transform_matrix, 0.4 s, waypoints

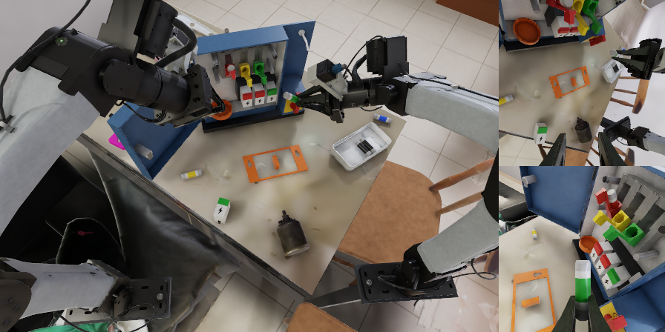R 375 -102 172, 23 88 -40, 96 -15 22, 13. L 277 88 276, 32 -55 -77, -9 -83 55, 33. Camera -60 53 693, 46 -5 -88, -6 -100 2
right matrix: -0.137 0.962 0.235 0.375 0.441 -0.153 0.884 -0.102 0.887 0.224 -0.404 0.172; gripper: 0.013
left matrix: 0.944 -0.090 0.318 0.277 0.106 -0.829 -0.548 0.088 0.313 0.551 -0.773 0.276; gripper: 0.033

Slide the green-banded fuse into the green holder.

right matrix: -0.261 0.962 0.083 0.330 0.254 -0.014 0.967 -0.045 0.931 0.274 -0.241 0.203; gripper: 0.000
left matrix: 0.945 -0.091 0.315 0.273 0.106 -0.824 -0.556 0.087 0.311 0.559 -0.769 0.277; gripper: 0.032
